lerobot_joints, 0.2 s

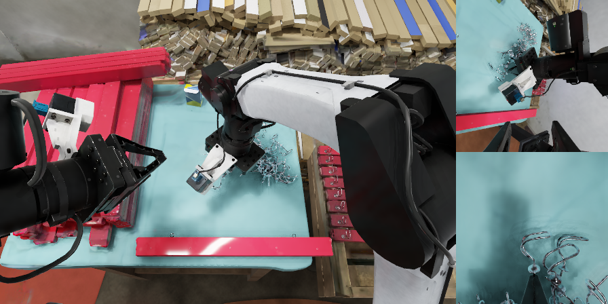R joints 34 120 86 -57 -9 -105, 307 6 34, -10 12 -99, 66 75 2, 1. L joints -7 46 47 -48 31 -45, 218 116 233, 53 -58 -62, 18 -64 75, 43. Camera 56 5 569, 48 1 -88, 1 -100 0
{"right_j1.pos": 33.5, "right_j2.pos": 120.5, "right_j3.pos": 86.4, "right_j4.pos": -56.9, "right_j5.pos": -8.8, "right_j6.pos": -105.2, "right_grip.pos": 1, "left_j1.pos": -7.0, "left_j2.pos": 45.6, "left_j3.pos": 47.2, "left_j4.pos": -47.8, "left_j5.pos": 30.8, "left_j6.pos": -45.3, "left_grip.pos": 46}

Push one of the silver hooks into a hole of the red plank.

{"right_j1.pos": 33.4, "right_j2.pos": 122.8, "right_j3.pos": 85.2, "right_j4.pos": -55.1, "right_j5.pos": -8.8, "right_j6.pos": -105.4, "right_grip.pos": 0, "left_j1.pos": -7.0, "left_j2.pos": 45.6, "left_j3.pos": 47.2, "left_j4.pos": -47.8, "left_j5.pos": 30.8, "left_j6.pos": -45.3, "left_grip.pos": 44}
